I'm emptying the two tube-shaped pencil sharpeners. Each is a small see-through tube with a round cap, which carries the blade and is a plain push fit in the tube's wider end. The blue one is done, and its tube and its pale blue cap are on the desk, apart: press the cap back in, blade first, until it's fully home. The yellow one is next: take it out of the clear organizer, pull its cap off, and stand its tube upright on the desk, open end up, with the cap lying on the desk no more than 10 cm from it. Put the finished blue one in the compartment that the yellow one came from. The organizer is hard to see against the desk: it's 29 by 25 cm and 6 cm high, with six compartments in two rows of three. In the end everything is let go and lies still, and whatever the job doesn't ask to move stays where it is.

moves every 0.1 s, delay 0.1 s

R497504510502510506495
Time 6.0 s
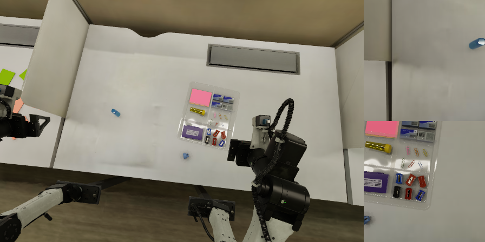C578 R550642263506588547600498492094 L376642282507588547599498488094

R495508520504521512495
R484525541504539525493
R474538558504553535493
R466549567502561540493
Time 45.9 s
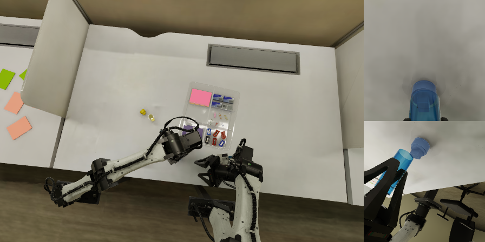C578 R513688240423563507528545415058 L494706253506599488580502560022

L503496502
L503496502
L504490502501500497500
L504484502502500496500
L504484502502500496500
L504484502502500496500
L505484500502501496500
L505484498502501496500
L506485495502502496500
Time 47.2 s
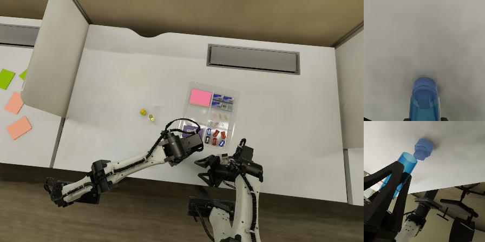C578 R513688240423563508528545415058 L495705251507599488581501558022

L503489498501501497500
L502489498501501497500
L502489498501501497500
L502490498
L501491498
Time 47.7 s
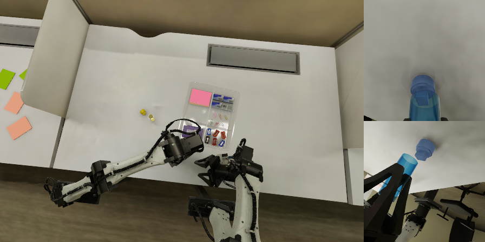C578 R513688240423563508528545415058 L496703251509599489581499558022

L500494498
L500497498
hold
hold
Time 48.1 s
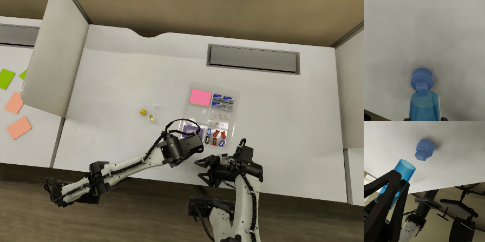C578 R513688240423563508528545415058 L496702251510599489582498558022

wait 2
L502500498
L503498497500501499500
L504498494
L505498493500502499500
L504498495
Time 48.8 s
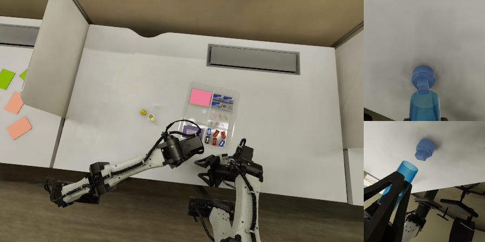C578 R513688240423563508528545415058 L496702249510599489582498557022

L503498497
L502498500
L502498501
L502498501
L502498501
L502498501
L502498501
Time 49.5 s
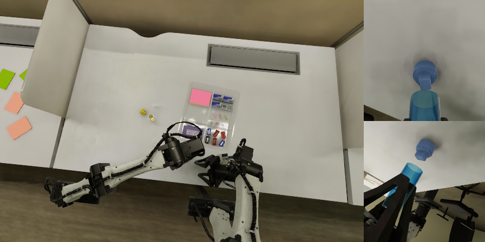C578 R513688240423563508528545415058 L497701248510599489583498556022

hold
hold
L499502500
L498503500
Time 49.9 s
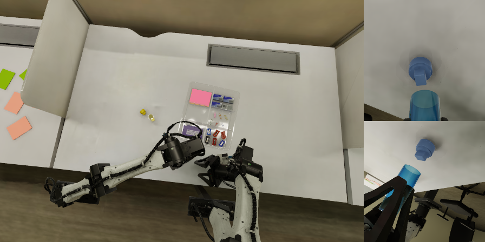C578 R513688240423563508528545415058 L498700249512599489583496556022

L498503500
L497504500
L497504500
L497507500
L497510500499500503500
L497513500499500504500
L497515500499500504500
L497518499499500505500
L496521499498500505500
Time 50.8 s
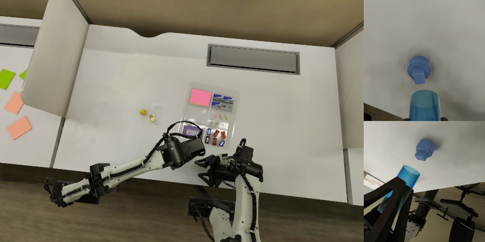C578 R513688240423563508528545415058 L498700249512599490583496556022

L496523499498500506500
L496524498498500506500
L496524498498500506500
L495523498498500506500
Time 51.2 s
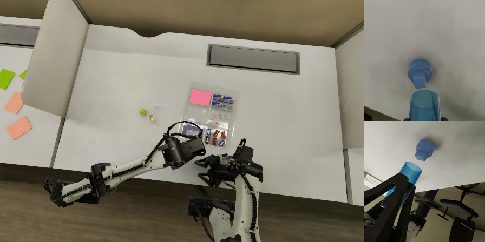C578 R513688240423563508528545415058 L498702249510599489583497556022

L495521498498500506500
L495522498498500506500
L495521499498500506500
L496519499498500505500
